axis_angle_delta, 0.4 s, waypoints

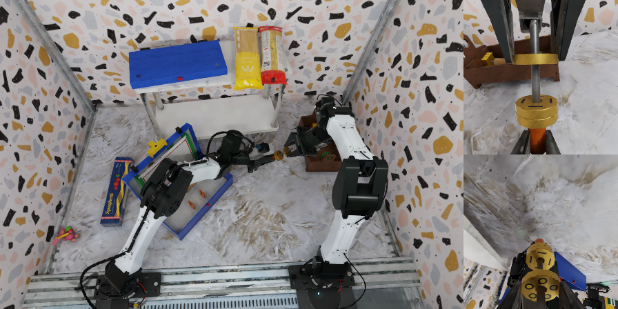R 395 -242 133, 12 55 -83, -96 -14 -23, 36. L 405 -188 70, 9 -96 -27, -98 -4 -18, 15. Camera -121 -12 949, 53 -3 -85, -5 -100 0

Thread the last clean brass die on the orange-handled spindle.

right position: 0.3 1.0 -1.4; rotation: -0.36 0.78 -0.51 1.0; gripper: 0.0
left position: 0.0 0.0 0.0; rotation: -0.68 -0.49 -0.54 0.1; gripper: 0.0
